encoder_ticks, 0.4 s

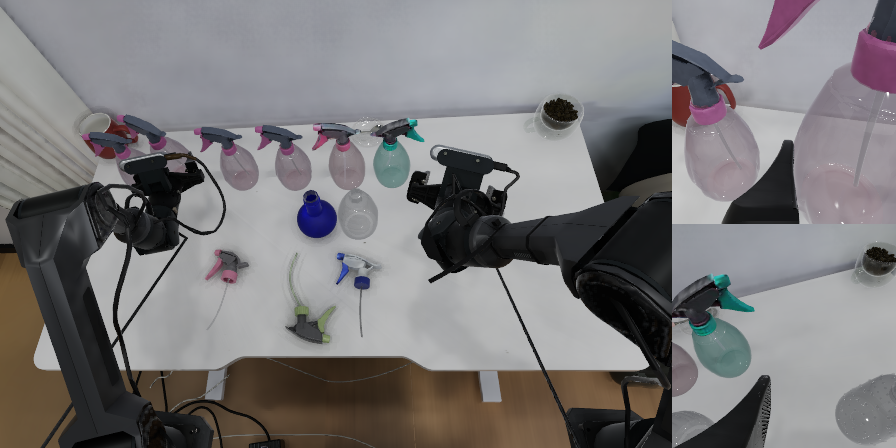R joints 40 116 -55 88 -43 -39, 406 -148 211, 76 -23 -60, -32 -95 -4, 99. L joints 15 145 -67 2 -58 -2, 548 421 135, 94 17 -28, 18 -98 2, 75. Camera 2 -1 850, 47 9 -88, 0 -100 -10
2506,3369,1425,3044,1554,1604,99,2214,3694,1281,2075,1392,2029,75

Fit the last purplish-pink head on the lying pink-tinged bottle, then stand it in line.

2563,3400,1462,3063,1401,1719,100,2199,3830,1112,2026,1442,2049,36
